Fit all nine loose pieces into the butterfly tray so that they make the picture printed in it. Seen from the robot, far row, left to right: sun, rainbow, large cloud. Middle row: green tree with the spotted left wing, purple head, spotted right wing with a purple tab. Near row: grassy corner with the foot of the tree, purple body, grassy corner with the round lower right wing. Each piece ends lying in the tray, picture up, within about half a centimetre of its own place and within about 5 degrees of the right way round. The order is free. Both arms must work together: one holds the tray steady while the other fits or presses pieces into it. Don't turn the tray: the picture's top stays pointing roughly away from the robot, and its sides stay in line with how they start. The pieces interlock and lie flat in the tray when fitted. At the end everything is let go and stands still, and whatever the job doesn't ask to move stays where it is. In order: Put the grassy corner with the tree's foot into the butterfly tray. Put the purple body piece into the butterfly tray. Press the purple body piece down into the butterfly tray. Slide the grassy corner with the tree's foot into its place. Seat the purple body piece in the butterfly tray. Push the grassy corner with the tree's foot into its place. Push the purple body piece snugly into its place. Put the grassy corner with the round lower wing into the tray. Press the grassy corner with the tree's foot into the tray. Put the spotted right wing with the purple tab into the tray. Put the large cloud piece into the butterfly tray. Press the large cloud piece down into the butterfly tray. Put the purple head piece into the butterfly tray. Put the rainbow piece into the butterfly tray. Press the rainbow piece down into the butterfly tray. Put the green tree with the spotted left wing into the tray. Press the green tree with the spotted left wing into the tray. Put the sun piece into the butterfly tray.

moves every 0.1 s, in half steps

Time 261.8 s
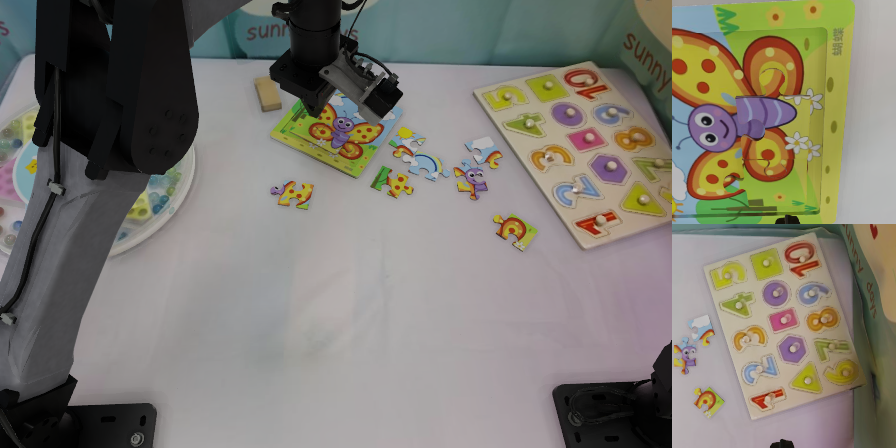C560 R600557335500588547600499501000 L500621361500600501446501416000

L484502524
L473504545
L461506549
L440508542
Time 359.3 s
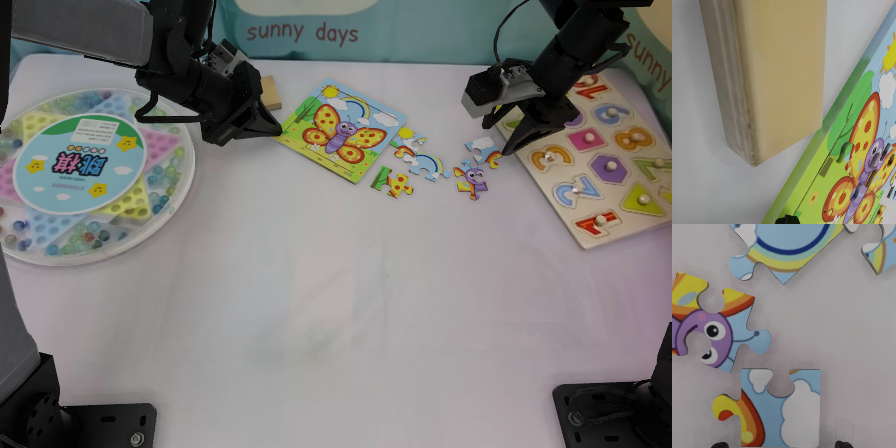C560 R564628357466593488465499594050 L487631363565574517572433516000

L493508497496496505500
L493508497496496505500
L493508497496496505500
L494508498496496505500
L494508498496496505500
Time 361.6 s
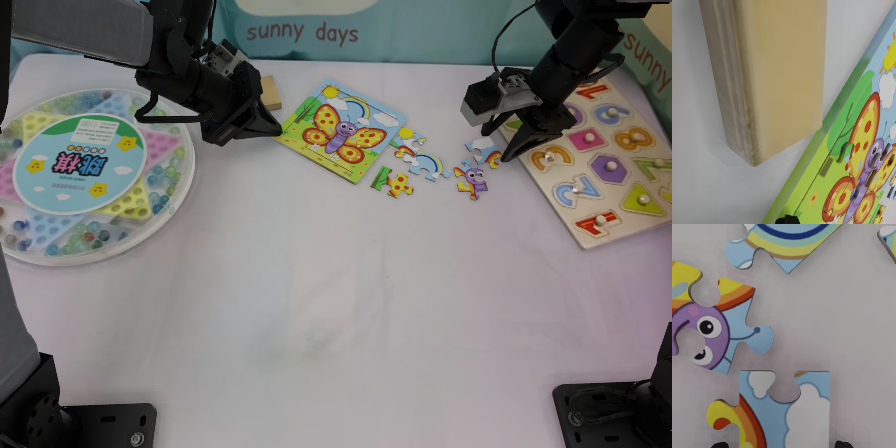C560 R565632357466593488465500594050 L487631363565574517572433516000

L493508497496496505500
L493508497496496505500
L493508497496496505500
R500500500500502500495 L493508497496496505500
R500500500500502500495 L493510497496496505500
R500500500500502500494 L494508498496496505500
R500500500500502500494 L493508497497496503500
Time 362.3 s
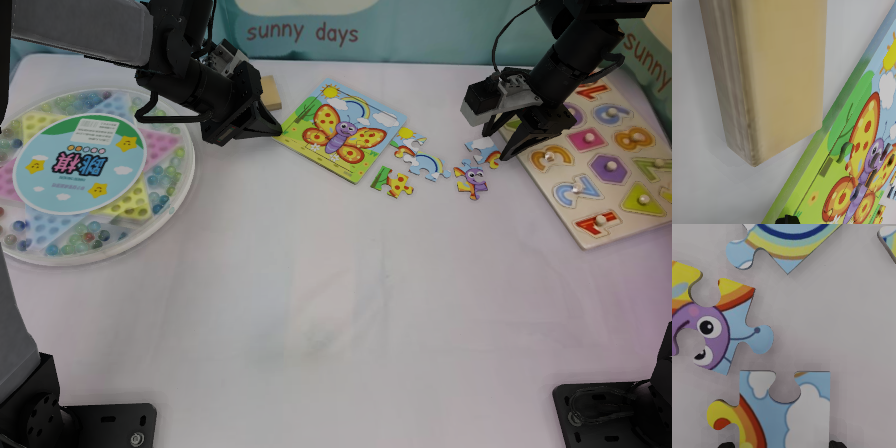C560 R565632357466593488465500594043 L487631363565574517572433516000

R500500500500502500494 L493508497496496505500
R500500500500500500494 L493508497496496505500
R500500500500500500494 L494508498496496505500
R500500500500500500495 L493508497496496505500
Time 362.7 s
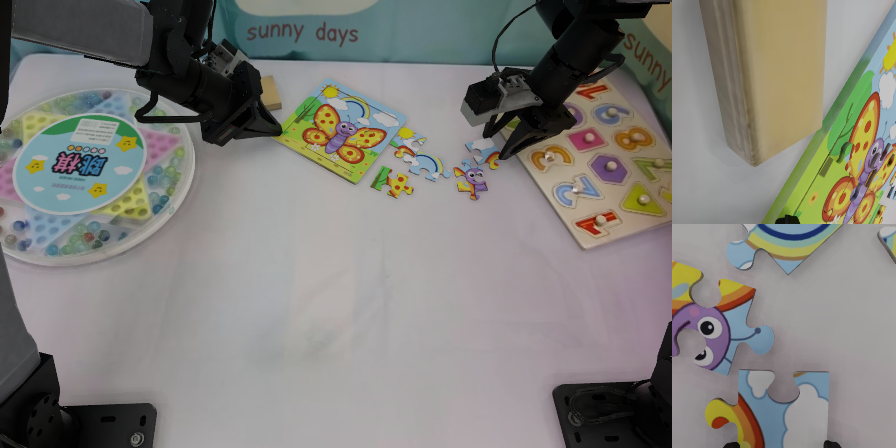C560 R565632357466593487465500594039 L487631363565574517572433516000

R500500500500500500495 L493508497496496505500
R500482506506500500507 L493508497496496505500
R498464510513500501500 L493508497496496505500
R498450514516500502500 L493508497496496505500
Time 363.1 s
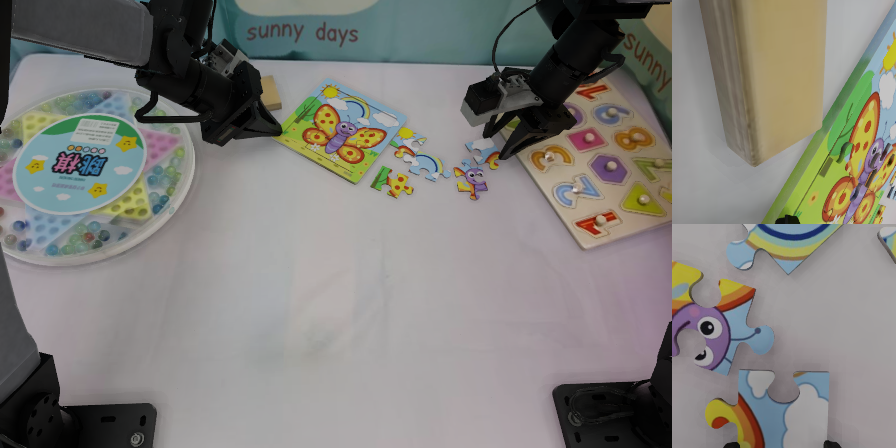C560 R565631357466593488465499594039 L487631363565574517572433516000

R500436517519500501500 L493508497496496505500
R492424519516514502500 L494508498497496503500
R489420517512526503500 L493508497496496505500
R465428516507540505500 L493510497496496505500
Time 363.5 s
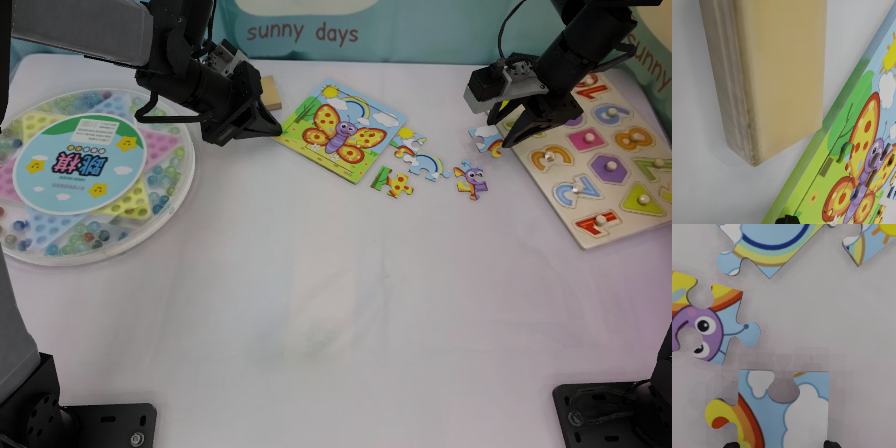C560 R564626358465594494471495596039 L487631363565574517572433516000

R443438518504548506500 L494508498496496505500
R421450519501552507500 L494508498496496505500
R407460521501552507500 L493508497496496505500
R408464525501556507500 L493508497496496505500
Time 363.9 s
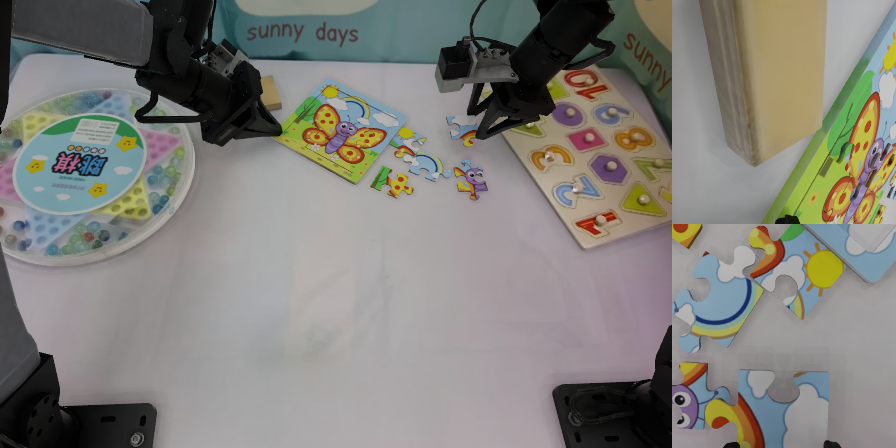C560 R554623359465594500492497600039 L487631363565574517572433516000

R412464531503558508500 L493508497496496505500
R415462534504560506500 L493508497496496505500
R414462536504562506500 L493508497496496505500
R414466536504562506500 L493508497496496505500
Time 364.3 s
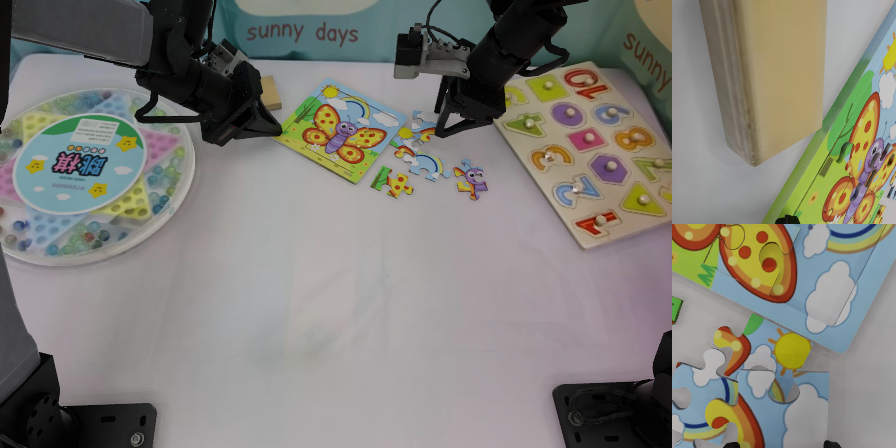C560 R541623360466594505517501599039 L487631363565574517572433516000

R417468540506558507500 L493508497496496505500
R437468543508546507500 L493508497496496505500
R450480544510544508500 L493508497496496505500
R457492541509542506500 L493508497496496505500
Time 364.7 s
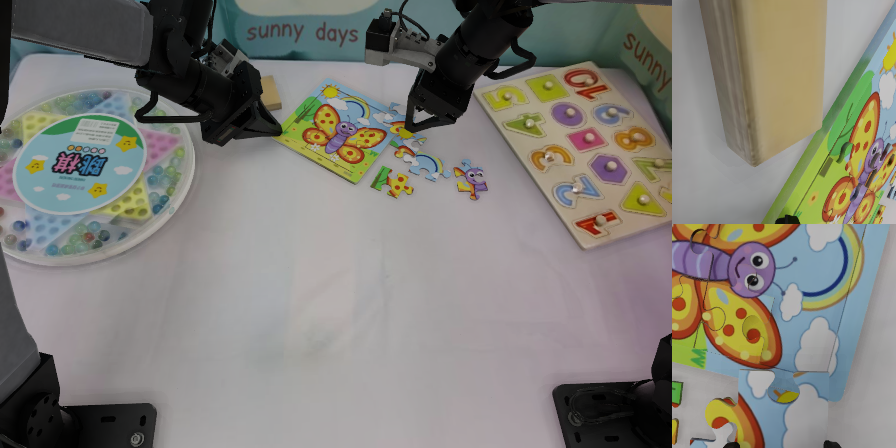C560 R533622362468594512538501593039 L487631363565574517572433516000

R460502535507540505500 L493508497496496505500
R463504528505528504500 L493508497496496505500
R471506523505522504500 L493508497496496505500
R480506522507516505500 L493508497496496505500
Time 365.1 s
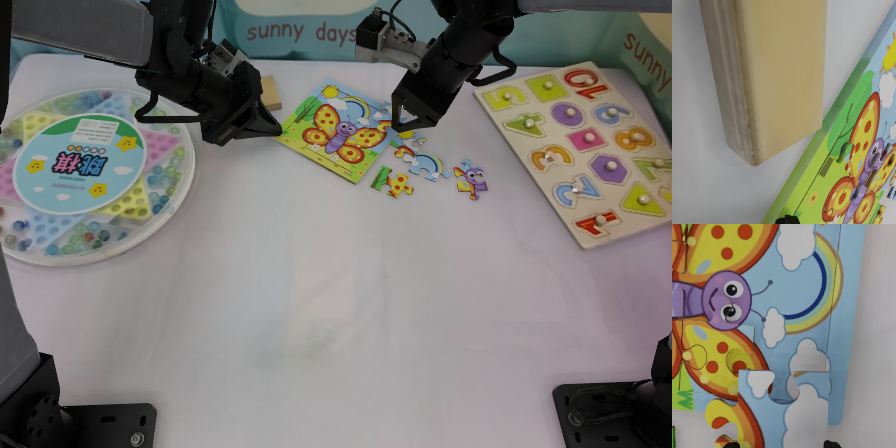C560 R530624363470594516550501587039 L487631363565574517572433516000

R483506521507512505500 L494508498496496505500
R482512517507510503500 L494508498496496505500
R481514514506508502500 L493508497496496505500
R479514513506508502500 L493508497496496505500
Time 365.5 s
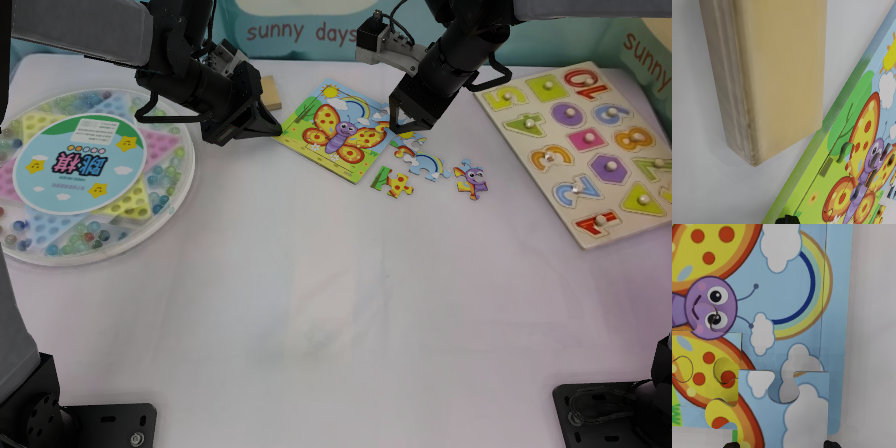C560 R530627364470594517553501585039 L487631363565574517572433516000

R481508514506506502500 L493508497496496505500
R483502515507504503500 L493508497496496505500
R484498513507502503500 L493508497496496505500
R484498513506502502500 L493510497496496505500
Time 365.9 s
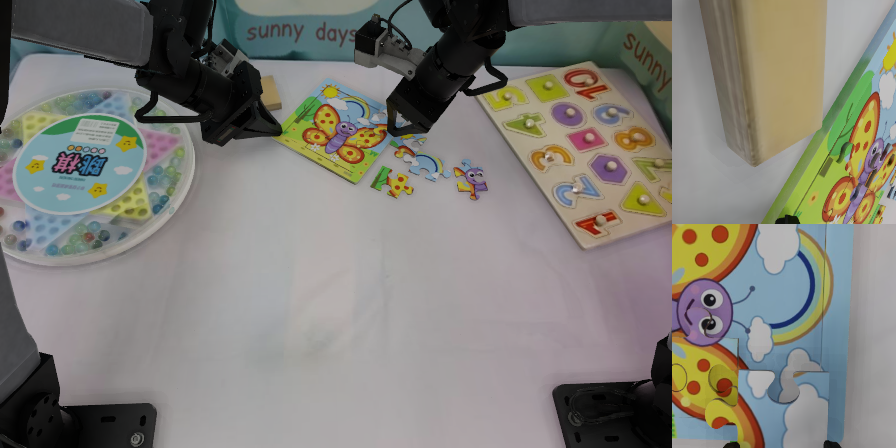C560 R529628364471594518554501584039 L487631363565574517572433516000

R485496511506502502500 L493508497496496505500
R484496513506502502500 L493508497496496505500
R485494511505502504500 L493508497496496505500
R489494511 L493508497496496505500
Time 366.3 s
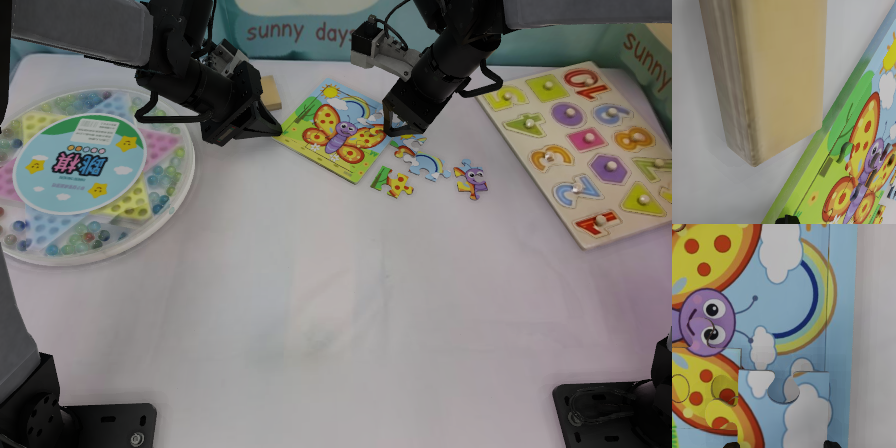C560 R528628365470594519555500584039 L487631363565574517572433516000

R494494510 L493508497496496505500
R497494507 L493508497496496505500
R498494506 L493508497496496505500
R498494506 L493508497496496505500
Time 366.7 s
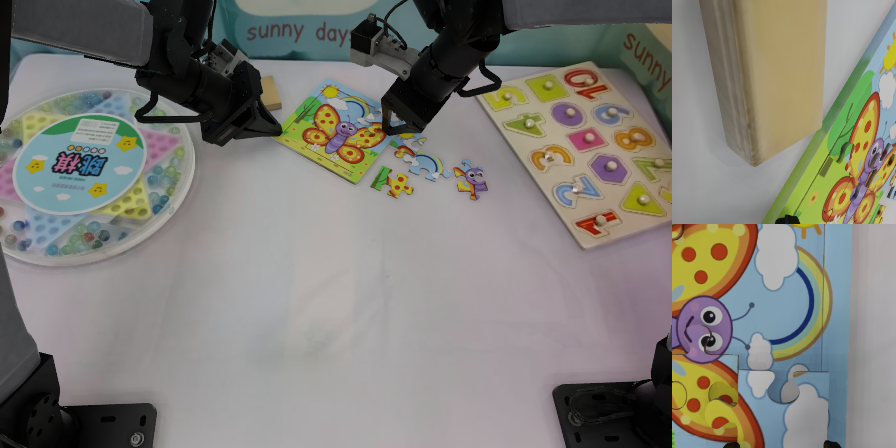C560 R528628365470593520556500583039 L487631363565574517572433516000

R498494504 L493508497496496505500
R498494504 L494508498496496505500
R498494504 L493508497496496505500
R499496502 L493508497496496505500
L493508497496496505500
L493508497496496505500
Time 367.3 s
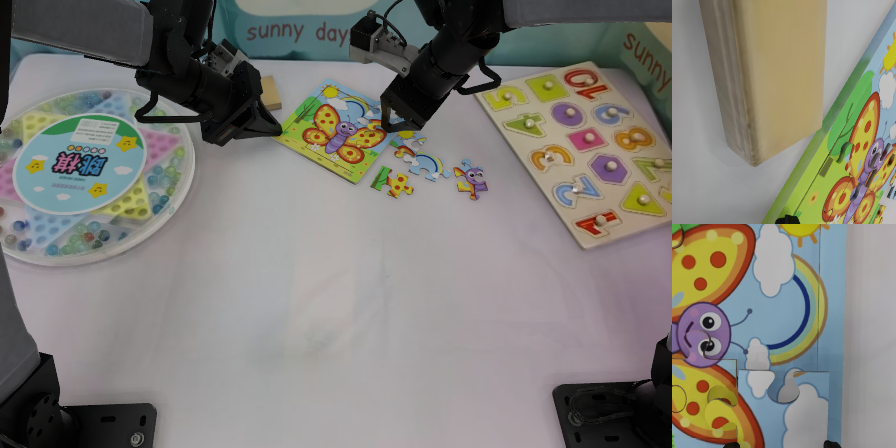C560 R527627366469593521556500583039 L487631363565574517572433516000

L493508497496496505500
R498504499500498500500 L493508497496496505500
R494508498 L494508498496496505500
R493512497 L493510497496496505500
R493516497 L493508497496496505500
R493514497 L493508497496496505500
R495512496 L493510497496496505500
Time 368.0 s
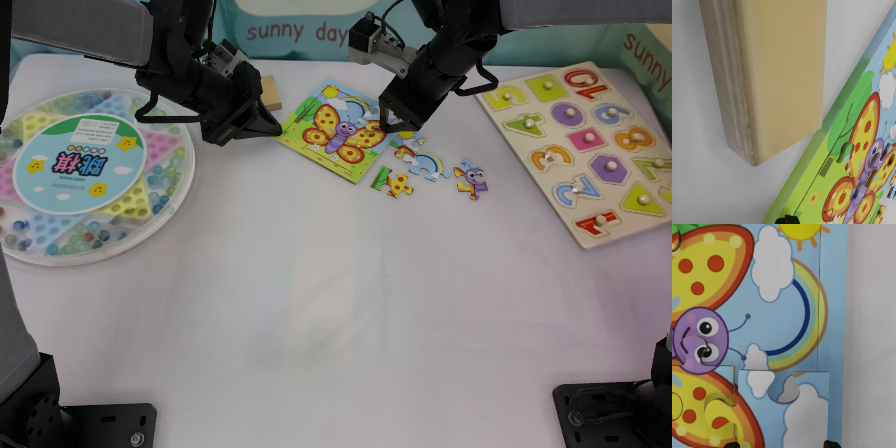C560 R527628366469593521555500583039 L487631363565574517572433516000

R496510494 L493508497496496505500
R496508494 L493508497496496505500
R496508494 L493508497496496505500
R499508493 L493508497496496505500
R500508494 L493508497496496505500
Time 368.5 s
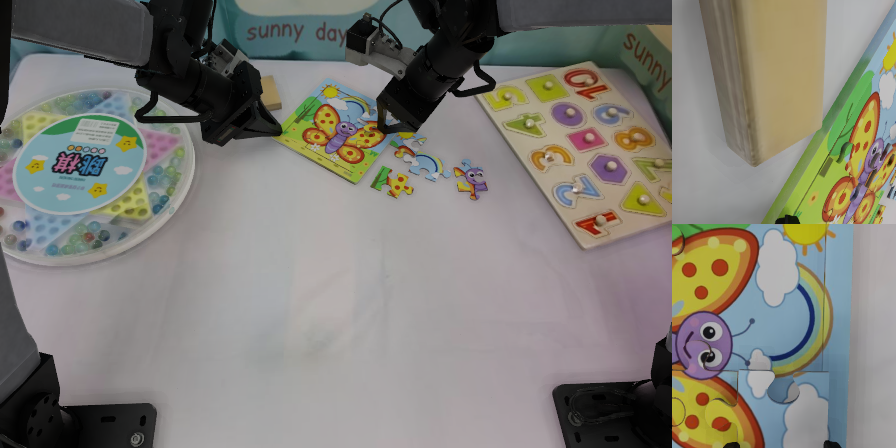C560 R526629366469593521555499584039 L487631363565574517572433516000

R502508494 L493510497496496505500
R502506494 L494508498496496505500
R502508494 L493508497496496505500
R503506493 L493508497496496505500
R502506494 L493508497496496505500
R502502496 L493508497496496505500
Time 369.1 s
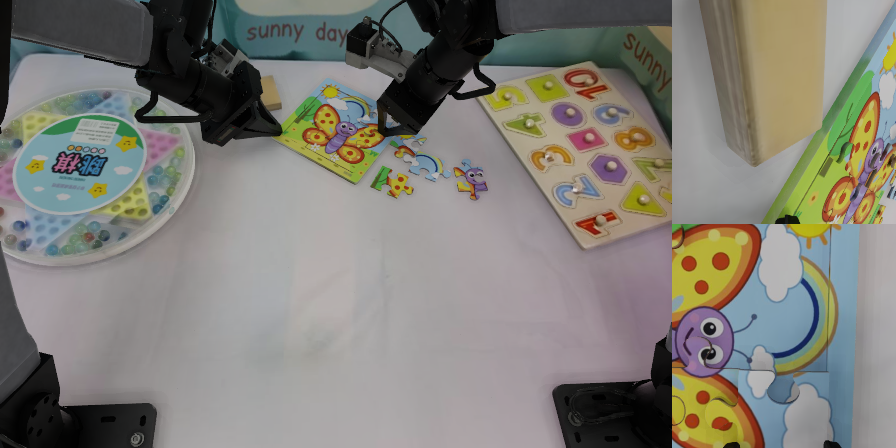C560 R526629366469593521555500584039 L487631363565574517572433516000

L493508497496496505500
L493508497496496505500
R500500500500498500514 L493508497496496505500
R500500500500498500514 L493510497496496505500
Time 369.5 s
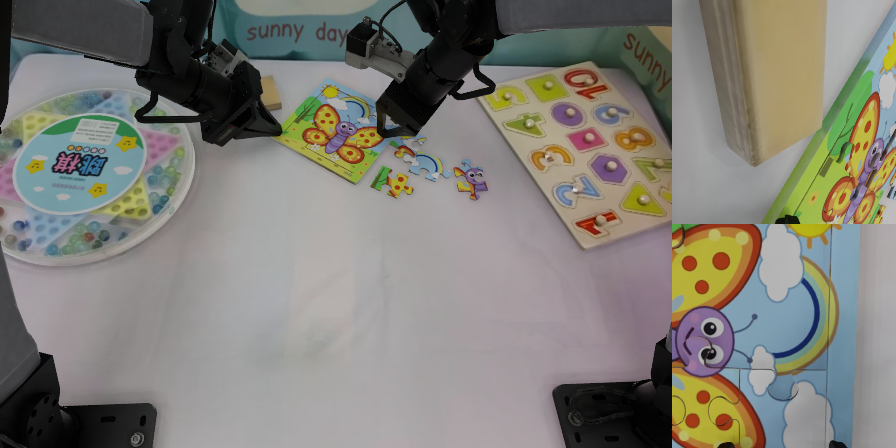C560 R526629366469593521555500584048 L487631363565574517572433516000

R502500501500498500509 L493508497496496505500
L494508498496496505500
L494508498496496505500
L493508497496496505500
R499484502504500502500 L492508499496496505500
R498468506507500505500 L493508497496496505500
R497458507509500506500 L493508497496496505500
R496448509510500506500 L493508497496496505500
R480450518510500506500 L493508497496496505500
R465452527510500506500 L493508497496496505500
R465452527510498506460 L493508497496496505500
